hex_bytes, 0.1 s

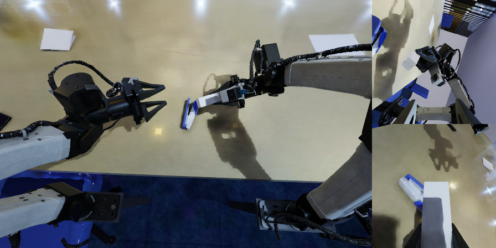R 85 455 301, -90 43 -2, -27 -53 80, 31. L -76 369 253, 90 16 40, 2 -95 32, 49. Camera 556, -2 91 41, 100 2 0

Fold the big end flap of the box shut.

7C27C580D8887C08B9C9080080080080080080078D
